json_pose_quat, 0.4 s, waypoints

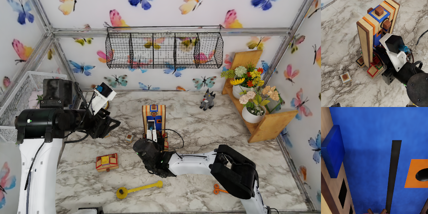R 357 96 139, 96 3 -26, 3 -100 -1, 10. L 251 218 377, 53 -53 -66, -69 -72 2, 53. Camera -120 62 867, 65 0 -76, -1 -100 0
{"right": {"position": [0.357, 0.096, 0.139], "rotation": [0.014, -0.795, -0.006, -0.606], "gripper": 0.010}, "left": {"position": [0.251, 0.218, 0.377], "rotation": [0.162, 0.845, -0.338, 0.381], "gripper": 0.053}}

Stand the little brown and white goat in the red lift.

{"right": {"position": [0.356, 0.095, 0.134], "rotation": [0.012, -0.795, -0.008, -0.606], "gripper": 0.006}, "left": {"position": [0.267, 0.263, 0.289], "rotation": [0.087, 0.945, -0.156, 0.276], "gripper": 0.054}}
